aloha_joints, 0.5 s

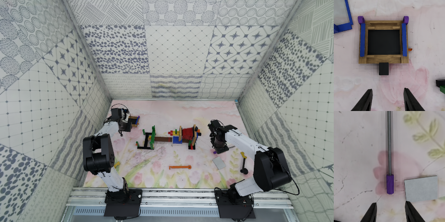R joints 17 89 57 -57 13 89, 259 -262 73, 7 -21 -98, -95 -30 0, 39. L joints 10 100 64 -25 7 14, 418 351 73, 48 -6 -87, -11 -99 1, 45. Camera -95 65 906, 62 1 -78, 1 -100 0
[0.166, 1.746, 1.122, -0.432, 0.124, 0.241, 0.52, 0.289, 1.557, 0.999, -1.003, 0.221, 1.562, 0.44]

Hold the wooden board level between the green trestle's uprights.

[0.175, 1.777, 1.149, -0.459, 0.110, 0.258, 0.52, 0.289, 1.557, 0.999, -1.003, 0.222, 1.562, 0.44]
